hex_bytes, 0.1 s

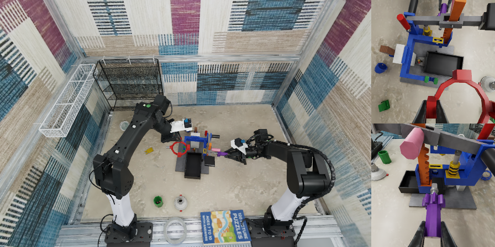R 192 806 431, -93 36 10, 11 1 99, 18. L -44 687 449, 53 85 3, 4 1 -100, 10. Camera 915, -2 79 62, 100 2 0

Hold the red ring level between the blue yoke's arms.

800800800800800800FFF83B7D484F7EC7FE824FFF
